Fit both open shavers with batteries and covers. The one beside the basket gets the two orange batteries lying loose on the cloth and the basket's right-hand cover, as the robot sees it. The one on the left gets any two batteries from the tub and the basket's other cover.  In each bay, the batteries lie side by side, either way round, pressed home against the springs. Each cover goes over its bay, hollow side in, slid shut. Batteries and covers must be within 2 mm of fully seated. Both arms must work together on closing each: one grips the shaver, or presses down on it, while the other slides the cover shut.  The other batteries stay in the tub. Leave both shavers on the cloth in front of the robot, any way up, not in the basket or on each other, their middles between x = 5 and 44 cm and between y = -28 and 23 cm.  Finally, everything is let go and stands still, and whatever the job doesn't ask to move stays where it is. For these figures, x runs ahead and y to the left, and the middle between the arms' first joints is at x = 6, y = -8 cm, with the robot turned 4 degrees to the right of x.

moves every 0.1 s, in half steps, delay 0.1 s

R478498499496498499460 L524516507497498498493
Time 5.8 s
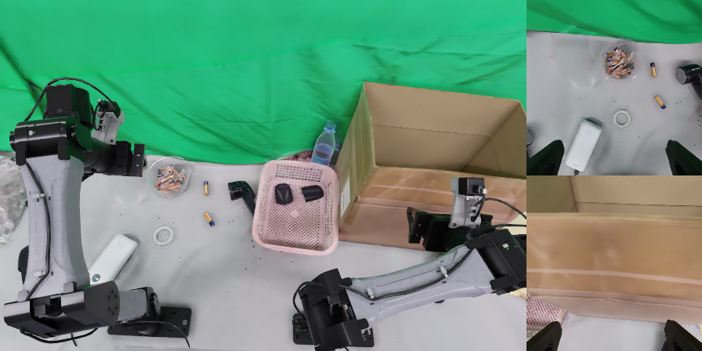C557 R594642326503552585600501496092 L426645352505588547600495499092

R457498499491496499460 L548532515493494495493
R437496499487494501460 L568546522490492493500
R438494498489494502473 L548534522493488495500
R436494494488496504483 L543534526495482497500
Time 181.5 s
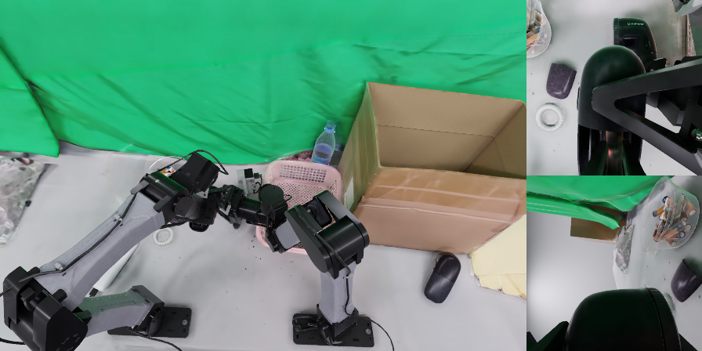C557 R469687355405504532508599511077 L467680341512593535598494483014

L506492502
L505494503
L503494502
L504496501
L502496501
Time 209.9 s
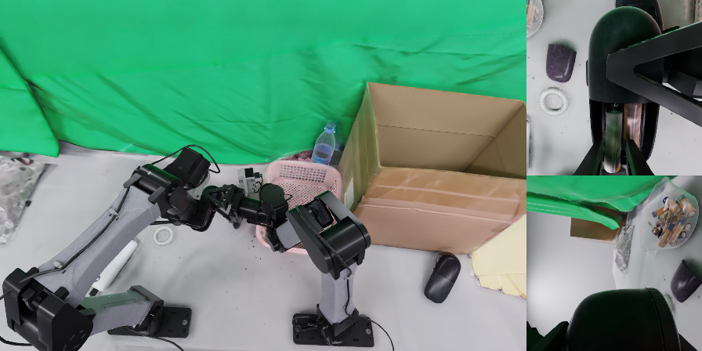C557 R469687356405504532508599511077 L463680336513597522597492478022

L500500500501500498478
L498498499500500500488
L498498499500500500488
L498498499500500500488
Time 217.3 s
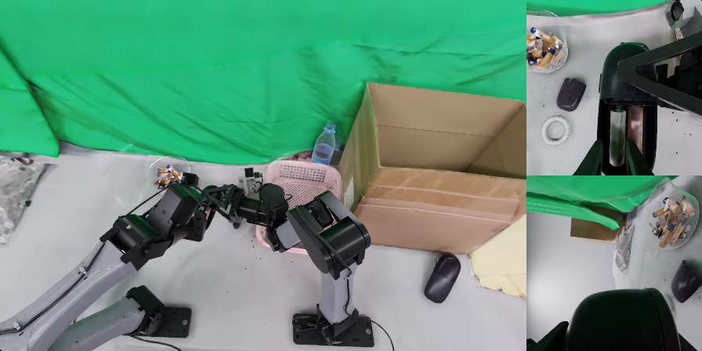C557 R469686356405504532508599511077 L463678338517580558598493482022

L505486506473508500500
L507482505473508500500
L505484503469508502500
L504484508476506503500
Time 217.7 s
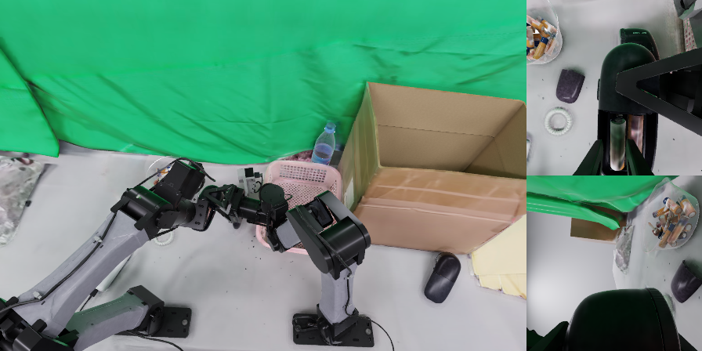C557 R469686356405504532508599511077 L463678340515589543598493481022

L503488502486504500500
L500490493494504498500
L498486499
L501484506
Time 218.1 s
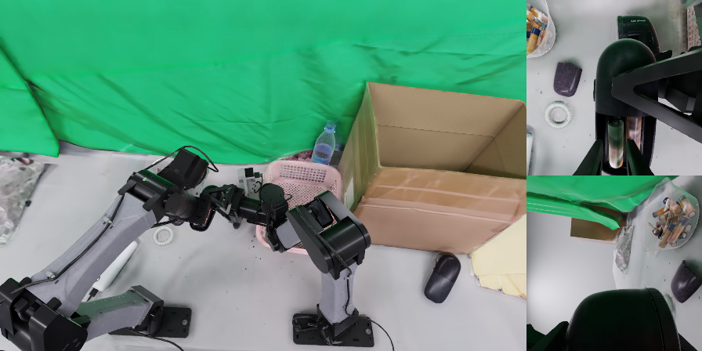C557 R469686356405504532508599511077 L464678340514593534597493479022

L501482508
L501486508
L501492506
hold
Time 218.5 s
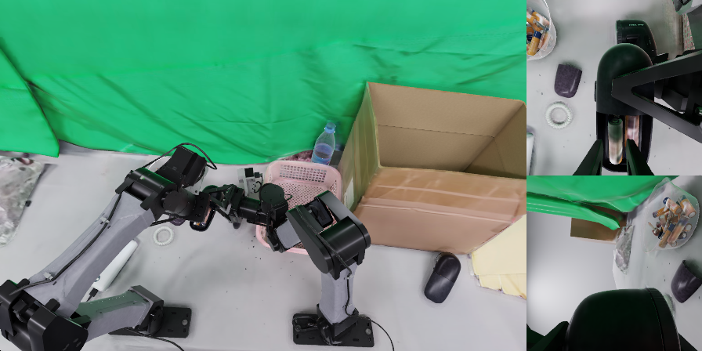C557 R469686356405504532508599511077 L464676340515593534597492479022

hold
hold
hold
hold
L501502506500500500487
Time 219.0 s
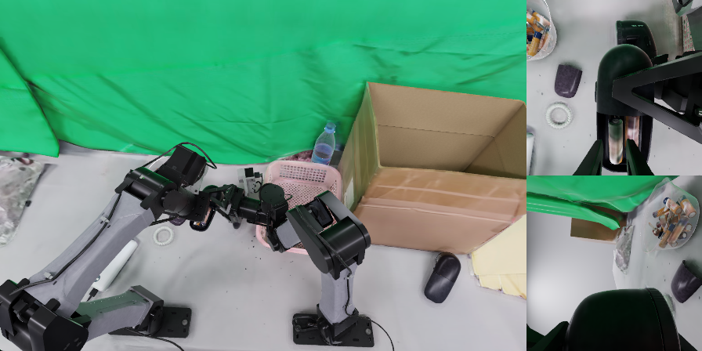C557 R469686356405504532508599511077 L464676340515593534597492479022

L505504511500500500487
L506506512502500501494
L508506513
L509508509
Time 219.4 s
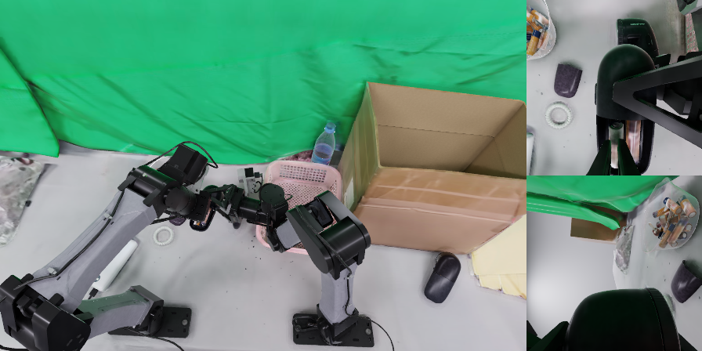C557 R469686356405504532508599511077 L464677341514593533597492479008

L509512504504502498500
L509516504507502497500
L507522500
L507528497
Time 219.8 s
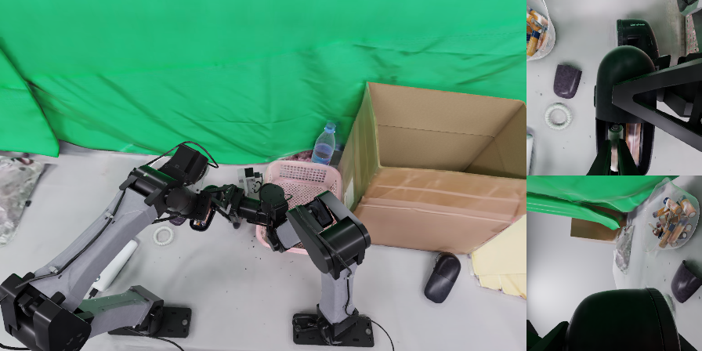C557 R469686356405504532508599511077 L464678341514593533597492479008

L507526497
L505524496
L503530495
L503534495
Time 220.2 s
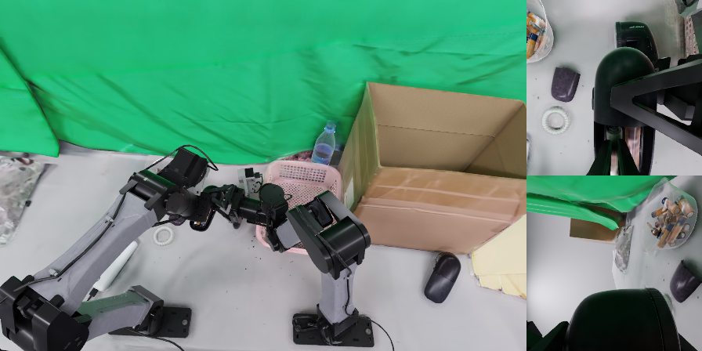C557 R469687356405504532508599511077 L464679342516592535597492479008

R500496500 L503532495
R500492500 L505534493
R500488500 L503538492
R498488499 L503538492
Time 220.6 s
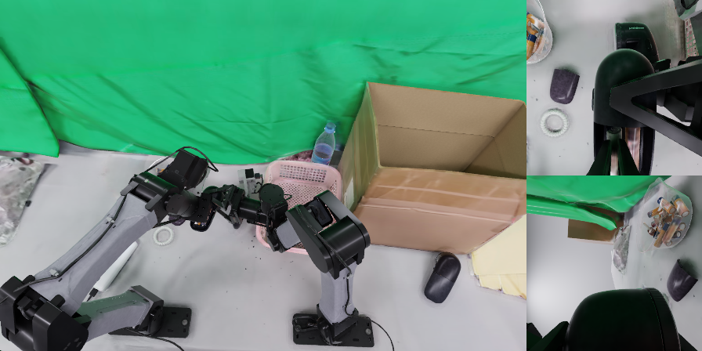C557 R469688356406506533509599509077 L465680342516592536597491478008

R498488499 L503536490
R498486496504500505490 L503534490495500504500
R498486496504498505490 L502534487493500503500
R498486496505498503490 L502534487493500503500
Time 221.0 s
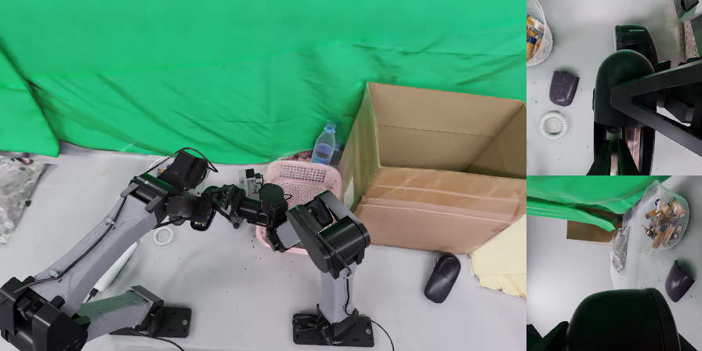C557 R470688356406506533510599509077 L465680343517591538597491478008

R498486496504498505490 L502534487493500503500
R498484496504498505490 L502532487493500503500
R496484495504498505490 L502532487492500504500
R498484496504498505490 L502530487492500504500
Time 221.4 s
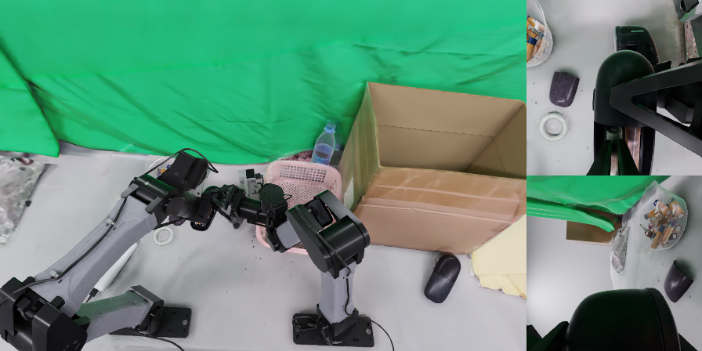C557 R470689356406507534510599508077 L465681343517591538597491478008

R498484496504498505490 L502530487492500504500
R498484496504498505490 L502530487492500501500
R496486495 L500530486492500501500
R496486495 L500532486492500501500
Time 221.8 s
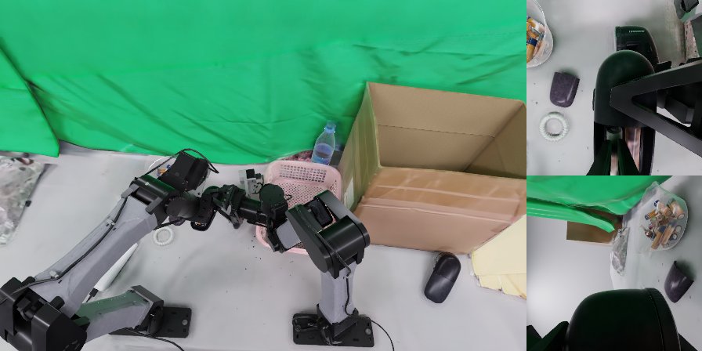C557 R470689356406506534510599509077 L465680343516591539597492478008

R498488496 L500532486490500503500
R498490496 L502534487490500503500
R498490496 L500534486490500503500
R498490496 L500534486490500503500
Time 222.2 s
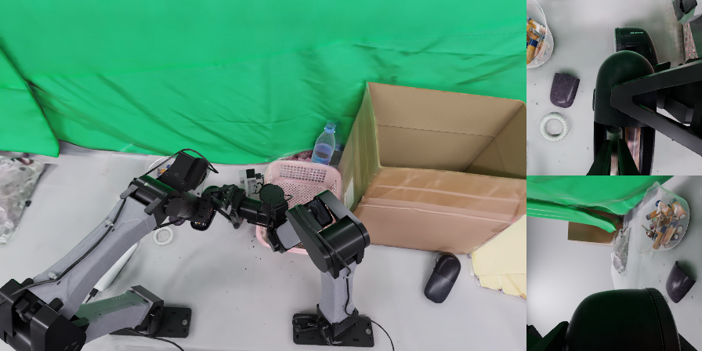C557 R470688356406506534509599508077 L465680343517590539597492478008

R497490498 L500534486490500503500
R497490498 L500536486490500503500
R497490498 L500536486490500503500
R497490498 L500536486490500503500
R497490498 L500536486490500503500
R497490498 L500536486490500503500
R497490498 L500536486490500503500
R497490498 L498544489490500503500
R497490498 L497552490490498503500
R497490498 L499556492489498505500
R497490498 L499554492488498504500
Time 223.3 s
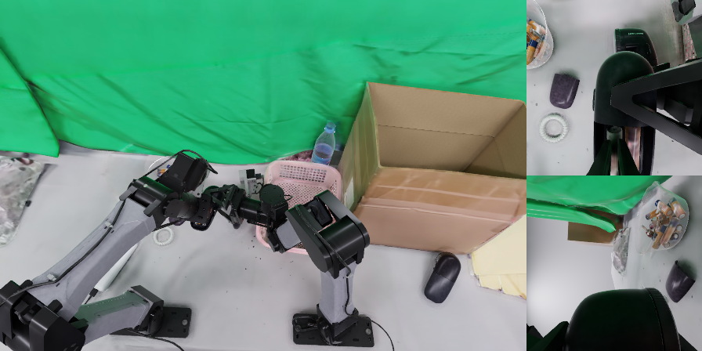C557 R470688356406506534509599508077 L465680343517590540597491478008

R498490499 L497546490488498504500
R500492500 L495528489488498504500
R500492500 L496514488488498504500
R500492500 L498514486489500505500
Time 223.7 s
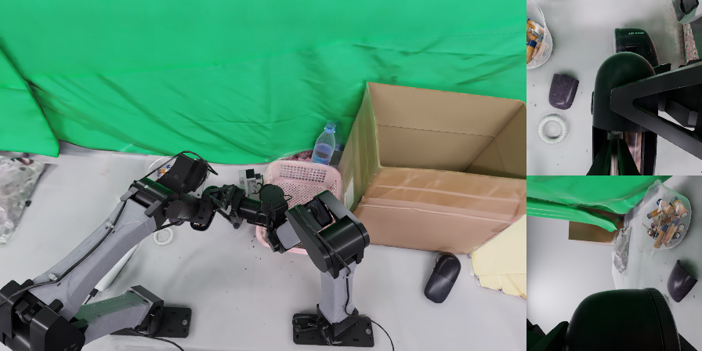C557 R470688356406505534508599508077 L465681343517590540597491478008

R500494500 L498516486489500505500
L496522488490500503500
L495524489489498505500
L496524488489498505500
L498524489490500503500
L495524489489498505500
L495524489489498505500
L496524488489500505500
L496524488490498503500
L496524488490498503500
L495524489489498505500
L495524489489498505500
L495504487489498505500
L493484483489498505500
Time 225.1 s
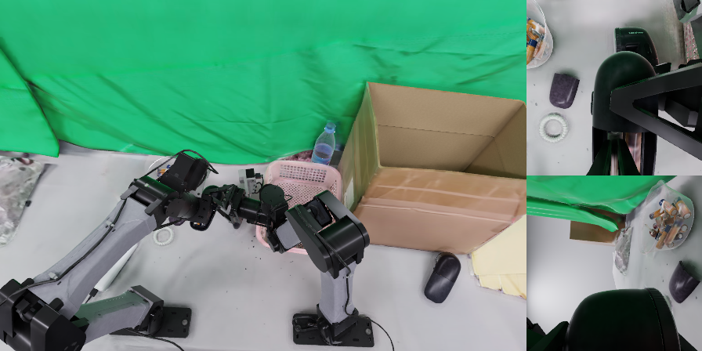C557 R469687356406504533508599510077 L465680343517590539597492478008

L491466481490498503500
R502508504 L490454483492498501500
R504522508490504493490 L468450490492506504500
R510536514485508490490 L446448496493514507500
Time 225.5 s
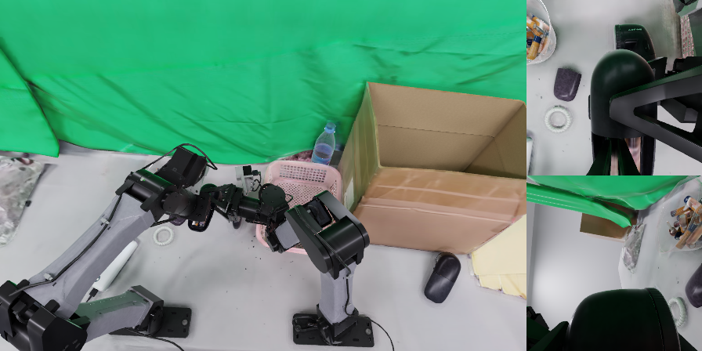C557 R468681354404496529502598518077 L464675341516592536597492478008

R512550518480512486490 L424476503491520509500
R510552520480512486490 L420506505489528509500
R510552517480510486490 L434524502489532509500
R510550514480510486490 L450542508490532507500
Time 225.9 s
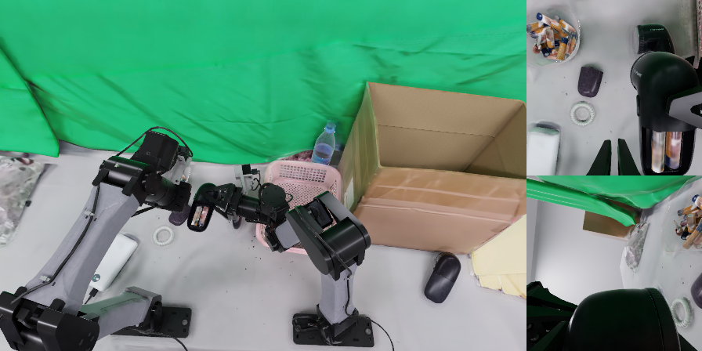C557 R468680354404496528501598519077 L452672344514593533597494475008

R506544509484508488490 L462558512494532505500
R505536506487506491490 L471562514495526504500
R506528502492502494490 L473568525498524503500
R504520498495500494490 L474566536503522502500
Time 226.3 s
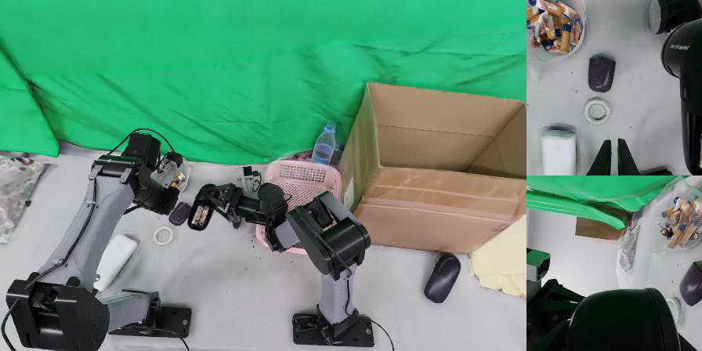C557 R468684355405501532505599513077 L444680345514596524594496465008

R504516498 L471572541504520501500
R502512497 L477574540504518501500
R502506497 L485564538507516500500
R502502497 L493554534508512499500
